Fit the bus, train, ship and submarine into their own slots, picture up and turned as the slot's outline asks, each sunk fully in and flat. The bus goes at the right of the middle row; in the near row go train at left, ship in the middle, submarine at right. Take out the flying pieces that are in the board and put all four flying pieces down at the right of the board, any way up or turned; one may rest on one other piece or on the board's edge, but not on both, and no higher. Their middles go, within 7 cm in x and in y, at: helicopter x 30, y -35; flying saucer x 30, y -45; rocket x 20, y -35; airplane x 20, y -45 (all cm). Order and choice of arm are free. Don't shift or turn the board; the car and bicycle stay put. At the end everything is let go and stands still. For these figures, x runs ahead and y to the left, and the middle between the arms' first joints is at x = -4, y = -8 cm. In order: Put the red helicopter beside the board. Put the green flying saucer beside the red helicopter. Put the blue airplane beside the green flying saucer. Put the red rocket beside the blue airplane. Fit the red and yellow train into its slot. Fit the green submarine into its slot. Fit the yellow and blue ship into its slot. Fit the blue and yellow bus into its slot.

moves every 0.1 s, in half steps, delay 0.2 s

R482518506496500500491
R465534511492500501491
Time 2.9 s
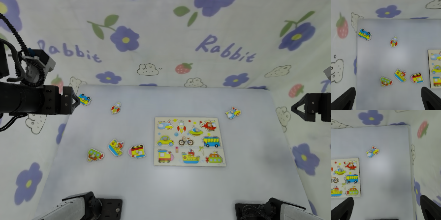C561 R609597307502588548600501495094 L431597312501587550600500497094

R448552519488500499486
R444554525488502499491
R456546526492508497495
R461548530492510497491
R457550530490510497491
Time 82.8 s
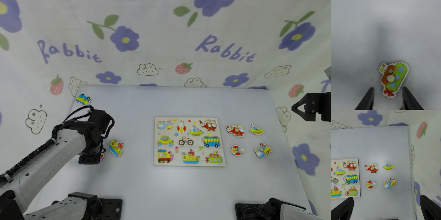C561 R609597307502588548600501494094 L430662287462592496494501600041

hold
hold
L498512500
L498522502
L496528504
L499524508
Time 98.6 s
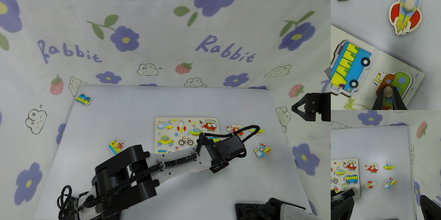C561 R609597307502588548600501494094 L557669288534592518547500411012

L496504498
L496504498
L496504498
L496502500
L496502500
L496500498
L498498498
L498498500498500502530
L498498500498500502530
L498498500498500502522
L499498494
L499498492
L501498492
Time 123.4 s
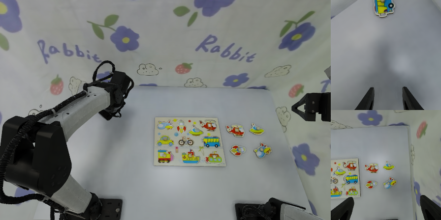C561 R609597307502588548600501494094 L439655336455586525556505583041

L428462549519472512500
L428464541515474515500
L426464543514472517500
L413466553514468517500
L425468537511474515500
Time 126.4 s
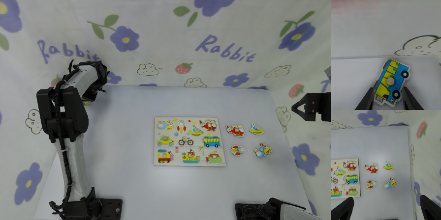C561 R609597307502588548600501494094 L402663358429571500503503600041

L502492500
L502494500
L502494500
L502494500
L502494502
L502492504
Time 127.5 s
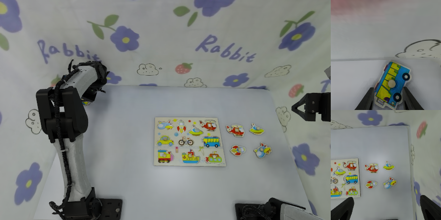C561 R609597307502588548600501494094 L401663358429570500502503600041

L502500502
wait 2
L498512504
L495520507
L493526509
L491532507
L490536505
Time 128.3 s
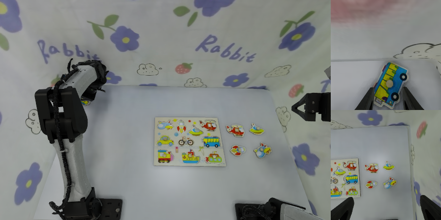C561 R609597307502588548600501494094 L401662359428570502502500600041

L488542503494500499500
L488546503492500499500
L492550501490500499500
L494554499490500499500
L496554500490500499500
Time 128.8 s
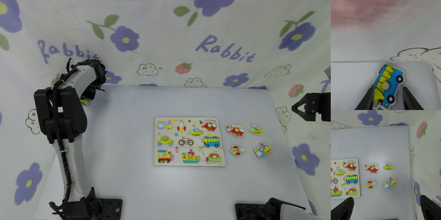C561 R609597307502588548600501494094 L400662360428570503502497600041

L496554498490500499500
L496554498488500499500
L496554496488500499500
L496554496488500499500
L496552496490500499500
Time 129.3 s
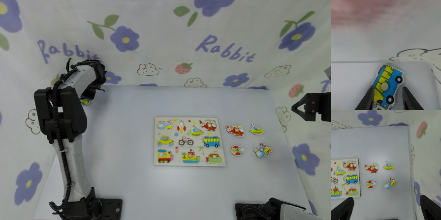C561 R609597307502588548600501494094 L400662361428570504502497600041

L496544498490500499500
L496526500
L498508502
hold
hold
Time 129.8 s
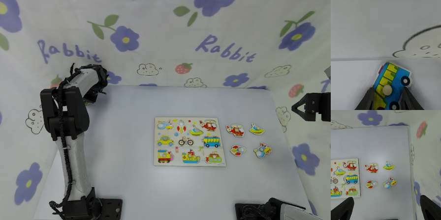C561 R609597307502588548600501494094 L399669360428570500502502600041

hold
L500500498500500498460
L500500498500500498460
L500500498500500498482
L502500500500500498490
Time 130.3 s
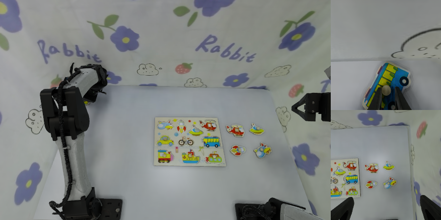C561 R609597307502588548600501494094 L399669360428570500502502600016

L502500500500502500490
L504500500500502500490
L502484502504500500490
L503468506508500499490
L503444510514500501490
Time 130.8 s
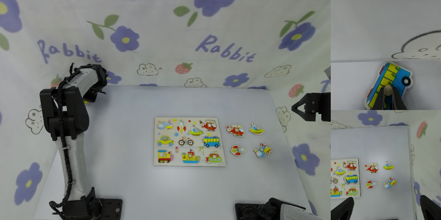C561 R609597307502588548600501494094 L399669360428570500502502600012

L501420512520500500490
L517394506520512500490
L530374501518524500490
L555384491514536501490
L575410489512542499490
L580446494508540499490
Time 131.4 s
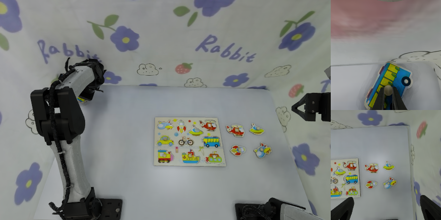C561 R609597307502588548600501494094 L399659359429570506507499600012

L588468496508542499490
L588476496510542499490
L576474493510536499490
L582462498514538497490
L588460498516542496490
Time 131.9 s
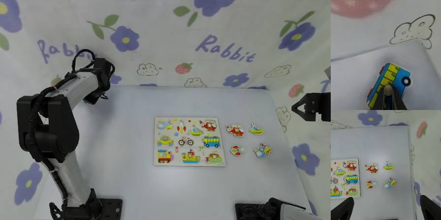C561 R609597307502588548600501494094 L413654353432571520531502595012

L578466493514538497490
L586468492514540497490
L588470494514540497490
L580472492514536497490
L586470492514538497490
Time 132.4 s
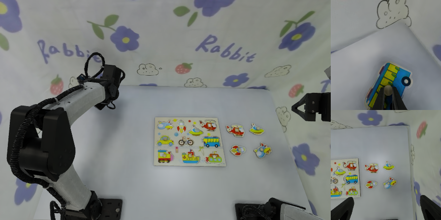C561 R609597307502588548600501494094 L428653349440572536554502584012

L589470489514540495490
L581470490514536495490
L587470488514540495490
L591472487514540495490
L581474486514536495490
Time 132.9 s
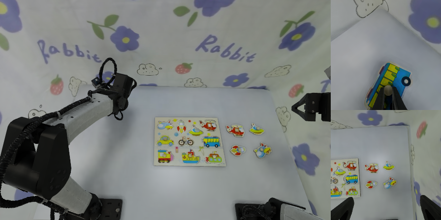C561 R609597307502588548600501494094 L441653345449572547570503571012

L587474486513538493490
L589472483513540493490
L581472486511536493490
L589472485511540493490
L593474483511542493490
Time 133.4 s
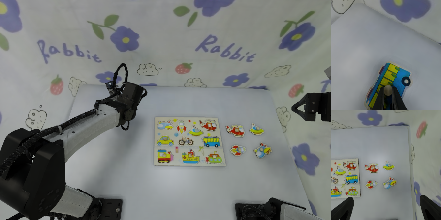C561 R609597307502588548600501494094 L455653340461572557584503553012

L583476482511538493490
L590474479511540491490
L592472479513540491490
L585472482511536489490
L590474479511538489490
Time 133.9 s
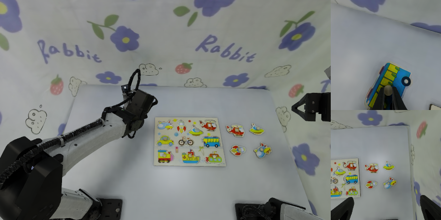C561 R609597307502588548600501494094 L469652336475573564594504533012

L594472479511540489490
L586472478511538489490
L592472475511540489490
L594472475511542489490
L588472478511538489490
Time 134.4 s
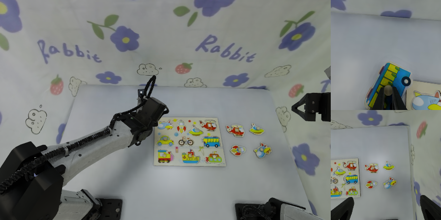C561 R609597307502588548600501494094 L484653331491574567600505508012

L594472473511540487490
L596472473509542487490
L588474476509538487490
L594474473509542487490
L602474472509544487490
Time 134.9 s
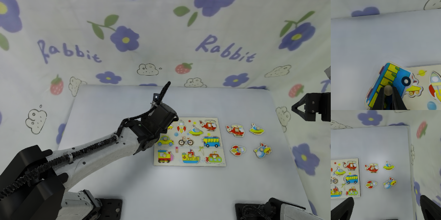C561 R609597307502588548600501494094 L498652326507574567599505485012

L596476475509540487490
L604476474507542487490
L608478476507544487490
L603476480507540487490
L610472477507542485490
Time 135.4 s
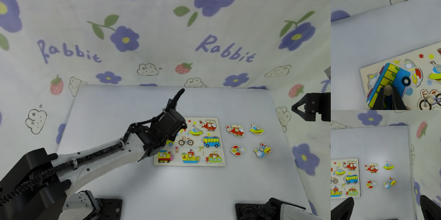C561 R609597307502588548600501494094 L510652320520574564594505466012

L616470475507544485490
L608470478507540485490
L612474473506542483490
L614476469506546483490
L606476474506542483490
